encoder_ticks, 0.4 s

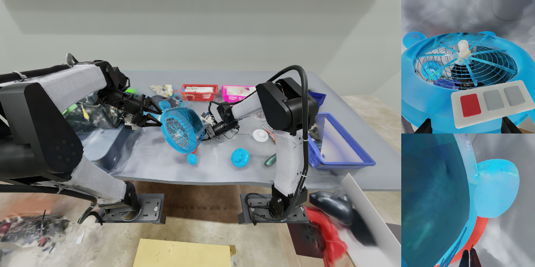R joints 21 124 68 -22 -58 -6, 310 14 16, -20 83 -51, 45 -39 -81, 0. L joints 7 90 73 -71 45 -93, 291 177 188, 13 -69 -71, 99 17 1, 60. Camera -76 17 564, 61 -1 -79, 0 -100 1
2289,3463,2822,1798,1391,1980,0,2133,3070,2882,1236,2565,993,60

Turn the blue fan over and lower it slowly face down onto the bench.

2267,3442,2791,1801,1366,1997,0,2131,3095,2773,1341,2499,999,60
